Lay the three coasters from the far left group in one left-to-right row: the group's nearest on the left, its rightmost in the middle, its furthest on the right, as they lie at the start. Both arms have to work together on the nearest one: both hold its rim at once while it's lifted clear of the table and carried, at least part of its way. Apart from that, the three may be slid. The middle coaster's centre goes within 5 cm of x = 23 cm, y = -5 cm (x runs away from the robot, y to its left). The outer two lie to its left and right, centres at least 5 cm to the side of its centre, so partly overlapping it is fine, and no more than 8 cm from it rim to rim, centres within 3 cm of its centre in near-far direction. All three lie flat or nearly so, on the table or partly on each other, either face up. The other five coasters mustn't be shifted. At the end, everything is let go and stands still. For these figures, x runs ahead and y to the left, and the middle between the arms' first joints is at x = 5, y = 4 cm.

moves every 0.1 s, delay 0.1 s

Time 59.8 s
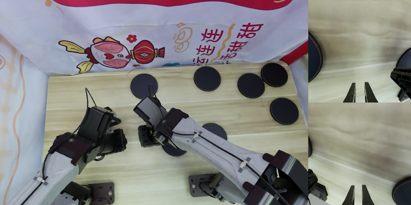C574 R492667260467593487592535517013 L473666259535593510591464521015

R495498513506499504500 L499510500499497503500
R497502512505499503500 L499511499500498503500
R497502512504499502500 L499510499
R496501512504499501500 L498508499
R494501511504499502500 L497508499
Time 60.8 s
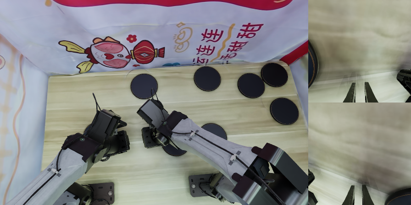C574 R495673261469594488593533518013 L473673258531595508591468524015

R494499508504498501500 L498502500
R494499508504499501500
R494498508504499501500
R494498508504499501500
R495498507503499501500
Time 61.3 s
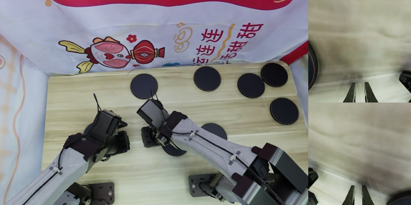C574 R494673261468594488592533519013 L473674258530595508592469524015

R495498507503499501500
R496499507503499501500
R496498507503499501500
R496498506
R497499505
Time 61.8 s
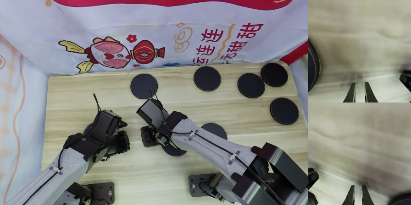C574 R494673262468594489592534520013 L473674258530595508592469524015

R497499505
R497499505
R498499504
R498499504
R498498504
R498498504
R498499504
R498499504
R498498504
R498499504
R498498504
R492483505502499501505 L497485505502498499500
R487467505504498502505 L494470511504496499500
R480463506503498501508 L487462512504497498509
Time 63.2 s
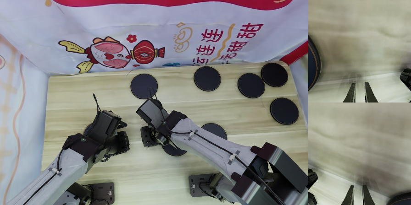C574 R494673262470595489593532521016 L472673257529595507592470525015

R472463508503499503506 L482459517505499497509
R466469510503500504507 L473468515504501498506
R465477509501502503500 L468476514504504499500
R466481507500502502500 L466481513505506500500
R465483507500503503500 L465485512504507500500
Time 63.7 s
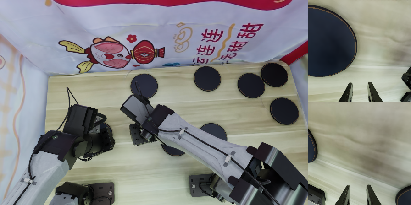C574 R486665264473596490593528525026 L460664258526596508590473533025

R463484507500503504500 L463488512503508500500
R463486507500503503500 L462491512502508499500
R471486505500503503500 L473492510503508499500
R471487505500502504500 L472493511504508498500
R469489506500502504500 L467493511504507498500
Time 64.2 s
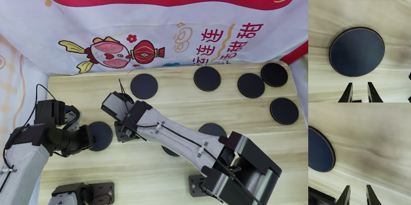C574 R474665266475596491593527525026 L443663259524597506591475533025

R467490506499502504500 L464493512504506498500
R468491506499502504500 L468496514506507498500
R470490506500502505500 L474498515507507498500
R472490506500502506500 L478500515507507498500
R479488504500502506500 L485497516507506499500
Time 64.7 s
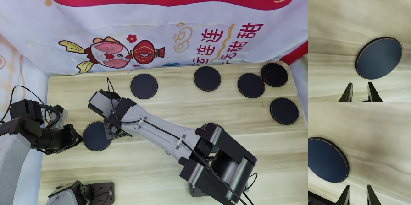C574 R465667268474596491593527525026 L432665260526597505591474532025

R484489502500502505500 L495497513506505498500
R487489501500502504500 L501499510505504498500
R487490501500502504500 L504501508504503497500
R487490501499502504500 L506503505503503496500
R487489501499502504500 L508505501501503496500
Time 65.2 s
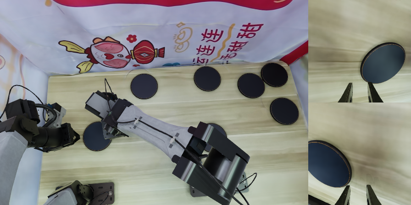C574 R464669268475596491593526524026 L429666262525596508592474528025

R487489501499501504500 L510506499500503495500
R488489501499501504500 L511507499500503495500
R488488501500501505500 L509505500500502496500
R489487501500501505500 L508503501500502496500
R489487501500501505500 L506501502501501496500
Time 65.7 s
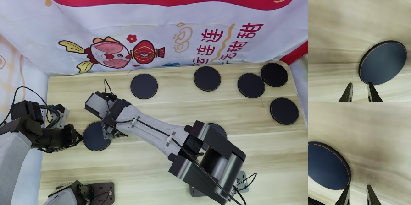C574 R463670269475596491593526524026 L431667261526596506593473526025

R490487500499501504500 L505501502501501496500
R490487500499501504500 L505501502501501496500
R490487500499501504500 L505501502501501496500
R491488500499501504500 L504501502501501497500
R494491499499501503500 L502500501
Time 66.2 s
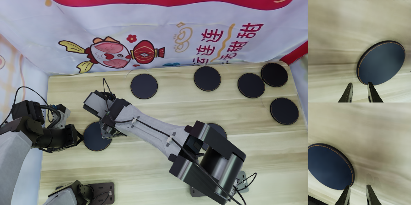C574 R462669269474596492593527524026 L432668262528596507592471526025

R497493498
R498494499
R498495499
R498495500
R499496500
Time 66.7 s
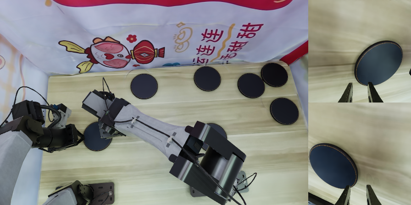C574 R461668269473596491593529523026 L433668262530595507592469524025

R499496501
R500496501
R500496501
R499496501
R500497501
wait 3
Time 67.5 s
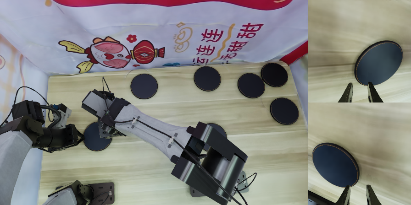C574 R461667269472596491593530523026 L433668262530595507592469524025

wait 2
R497507500 L499507500
R494513499 L498513500
R493518499 L499516500
R495523498 L501515500
R498527497498500497500 L501511500
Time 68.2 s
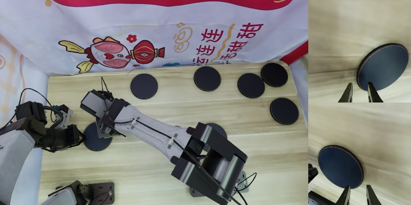C574 R458666270468594493591533524026 L433672262530595507592469524025

R500529496498500496500 L502508499
R499527494497500495500 L504504500
R499524492497500495500 L507502502500499499500
R498522493497500496495 L509502502500499498495
R496519495498500498495 L511502502500499498495
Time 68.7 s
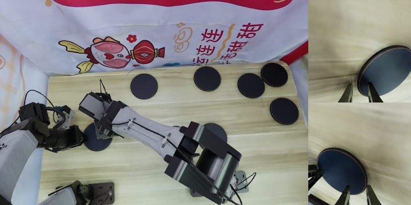C574 R456670269468595493592532524025 L433674262530595507592469524023

R495517496 L512502501
R498520496497500498495 L510502500500499497495
R500522495497500498495 L508503499500498496495
R502523496497500497495 L507503499500498497495
R505524495497500496495 L506502498499498497495
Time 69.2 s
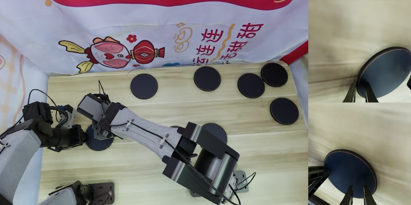C574 R453669269465593493590536524016 L435674263531595508592468523015

R507525494497500495500 L506502498499499497500
R508525494497500495500 L505502498
R509525494497500494500 L505502498
R509526493496500494500 L505502498
R509526493496500494500 L505502498
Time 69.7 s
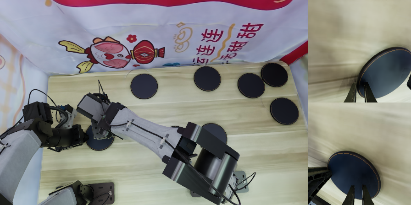C574 R453670269464593494590536524013 L435674263531595508592468523014

R509522494497500495500 L505502498
R507514495498500497500 L505502498
R507514495498500496500 L505502498
R507514495498500496500 L505502498
R507514495498500497500 L505502498
R507514495498500497500 L505502498
R507514495498499496500 L505502498
R507514495498499496500 L505502498
R507514495498499496500 L505502498
R507514495498500496500 L505502498
R507514495498500496500 L505502498
R506499494497500498500 L505502498
R505484493495499499500 L505502498
R505482493495499499500 L505502498
R515486502498501498509 L505502498
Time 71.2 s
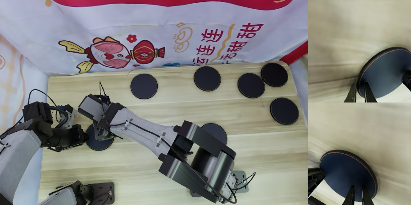C574 R455672267468594490592534522013 L435674263531595508592468523014

R523488513502503497509 L505502498
R521489512502503497505 L505502498
R522491514503502497505 L505502498499499498504
R519492513504501499505 L506502498
R514501511504500500500 L507502498499499498508
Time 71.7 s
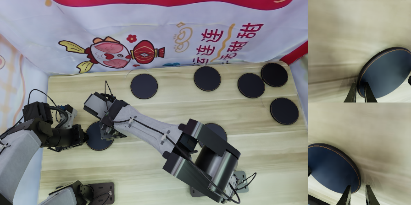C574 R461672267474596487594528519025 L435674263531595509592468524015

R507508511504500501500 L506502498499500500505
R503512508504499500500 L505502498
R505516503503498498500 L504503497
R503515499502497498500 L503503497
R500514496502497498500 L502502496
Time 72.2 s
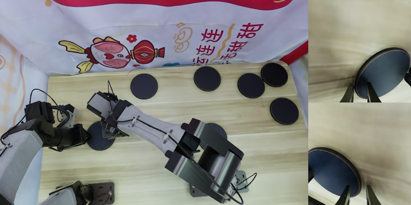C574 R461673269469595489593532520026 L437674264532594509591467524021

R498512496501497498500 L503502496
R496510496501497498500 L504502496
R495509496 L505502496
R493509496500498499495 L506502496
R491509495499498500495 L508502496
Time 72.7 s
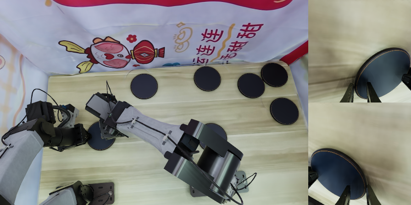C574 R459673269469595491592532521024 L437674264531595509592468524021

R489508494 L509502497498500498500
R489510492497498501495 L509503497499500497495
R491512491497498501495 L509503497499500496495
R490512491497497501500 L510503497499501495495
R490512491497497502495 L511502497499501495495
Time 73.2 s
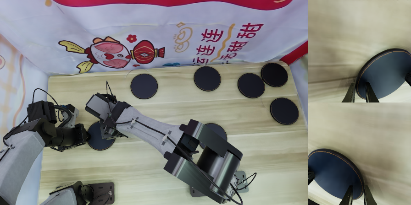C574 R460673269470595491593531521018 L437674264528595509592470525017

R490512491497497502495 L511502497499501495495
R489512490496497502500 L512502497499501494500
R488511490496497503500 L512502497499501494500
R488511490496497503500 L512502497499501494500
R488511490496497503500 L512502497500501494508
R488511490496497503500 L512502497499501494500
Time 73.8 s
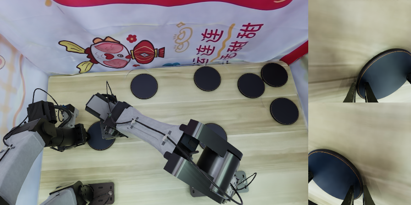C574 R461673269471595492593530521015 L437674264528596509592471525015

R488511490496497503500 L512502497499501494500
R488511490496497503500 L512502497500501494500
R488511490496497503500 L512502497500501494500
R488511490496497503500 L512502497499501494500
R488511490496497503500 L512502497499501494500
R488511490496497503500 L512502497499501494500
R488511490496497503500 L512502497499501494500
R488511490496497503500 L512502497499501494500
R488511490496497503500 L512502497499501494500
R488511490496497503500 L512502497499501494500
R488511490496497503500 L512502497499501494500
R488511490496497503500 L512502497499501494500
R488503494496498505500 L512498497500501494500
R488496497497498508500 L513496497501501493500
R488495498497498508500 L513495498501501493500
R489490499497499510500 L513493499502501493500
R488486501498499510500 L513492499503501492500
R488485502498499510500 L513491499503501492500
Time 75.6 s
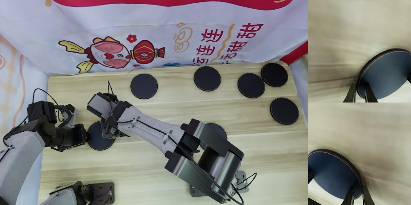C574 R461673269469594490592533519014 L437674264528596509592471525015

R491485500498499508500 L513489501503501493500
R494484499498499506500 L513488505504501493500
R495484498499499506500 L512487507505501493500
R496483497499499506500 L514486507505501493500
R498482497499499506500 L515485507505501493500
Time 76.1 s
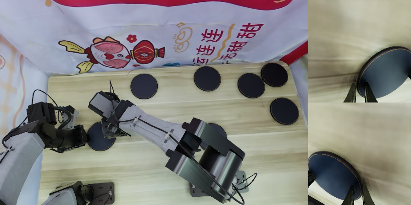C574 R461673269468594489592534519014 L437674262529595507592470526015

R498481497499499506500 L516485507505501494500
R498480497499499506500 L516486507505501494500
R496480498499498506500 L514487508505501494500
R494480498499498507500 L512488508505500494500
R493480498500498507500 L511489508505500494500
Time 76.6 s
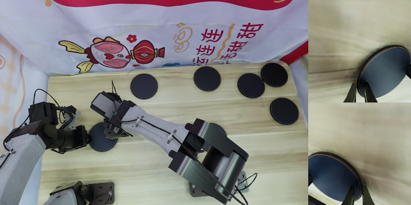C574 R463673268469594489593533518014 L439672262529595507592470525015

R493480498500498507500 L511489508505500494500
R493480498500498507500 L511489507505501494500
R492480499500498507500 L510490507505501494500
R492482499500498507500 L509491507504501495500
R491486498499498506500 L508493506503501495500
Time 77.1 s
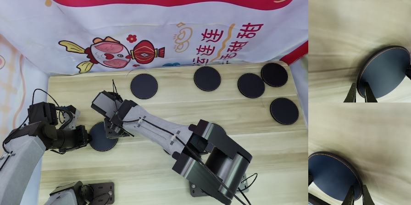C574 R463671269468594489592534518014 L440671262530595509592469525015

R491490496499498505500 L508494506503501495500
R491493495498498505500 L507494506503500496500
R491494495498498504500 L507494506503500496500
R491494495498498504500 L507495506503500496500
R491494495498498504500 L506495505502501496500
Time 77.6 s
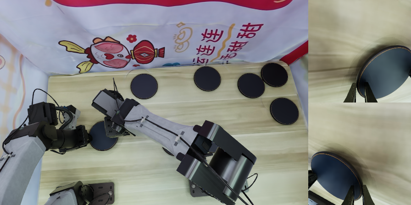C574 R464669269467594490592535518014 L440671262530595510592468525015

R491494495498498504500 L506495505502501496500
R491494495498498504500 L506495505503501496500
R490495495498498504500 L506495506503501496500
R490495495498498504500 L506495506503501496500
R491494495498498504500 L506495506503501496500
R491494495498498504500 L506495506503501496500
R490494495498498504500 L506495506503501496500
R494493493498497505500 L512495503502501495500
R498492491498497505500 L517495500501500494500
R503490489497495505500 L522493499501500495500
R504489488497494505500 L524492498501499495500
R508490487497493505500 L527492497500498495500
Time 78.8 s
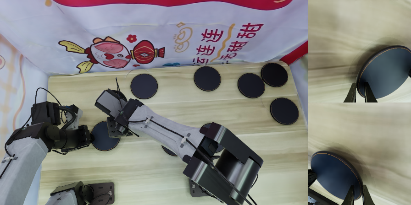C574 R467668269467594490592535519014 L444669262530595510592468523015

R510490485497492505500 L529492495500497495500
R513491485497493505500 L531492497501497495500
R515491486497494505500 L532492500502497495500
R516493486497495505500 L533494500501497495500
R516495486496496504500 L533496500501497495500
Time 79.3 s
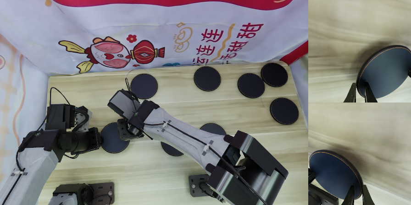C574 R478665266467594489591535522014 L454667260530595510592469523015

R513498488497496505500 L532499500501497495500
R509499491498496507500 L531500500501496496500
R508501491498496507500 L529504500500496497500
R508502492498496507500 L528508499499496497500
R505504492498496506500 L525509500499496497500
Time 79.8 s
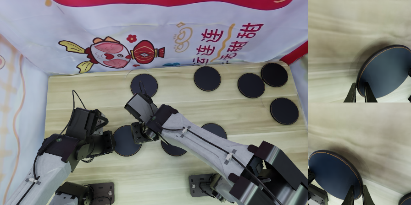C574 R487667264468594490591534522014 L463668257529595509592469523015

R503505492498496506500 L523510501500497497500
R500505493497497506500 L519509504501497497500
R498504493497497507500 L517508506502498497500
R495505494497497506500 L514506508503498497500
R493505493496497506500 L511504509503499497500
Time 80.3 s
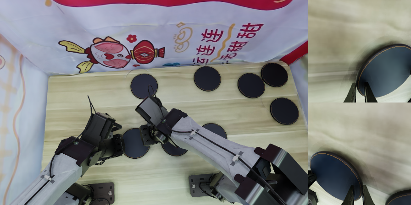C574 R493671263468594490591533523014 L470673255530595507592469525015

R491503493496498506500 L508502509503499498500
R491503493495498505500 L507501510504499498500
R492505493495498504500 L506501510505500498500
R493507493494498503500 L505501510504500499500
R493507492494498502500 L504501510504500499500
